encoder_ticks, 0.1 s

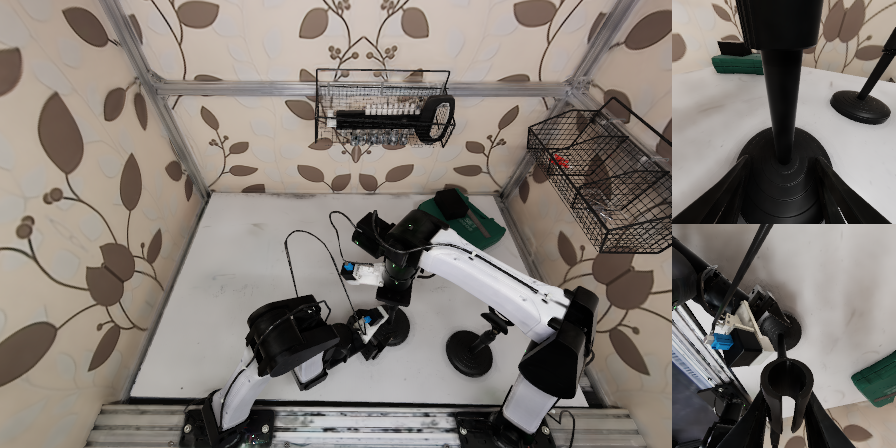R joints 47 106 103 -86 5 -28, 241 -61 185, 7 -4 -100, 97 -25 7, 33. L joints -58 125 28 83 -1 0, 230 -62 31, 51 -82 -25, -85 -53 1, 67. Camera -55 62 802, 63 1 -77, 1 -100 0
2587,3254,3218,1066,2101,1730,33,1383,3474,2362,2994,2037,2051,67

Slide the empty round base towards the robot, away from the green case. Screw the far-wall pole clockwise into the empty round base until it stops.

2575,3274,3239,1041,2093,2082,0,1384,3478,2359,2962,2039,2055,68
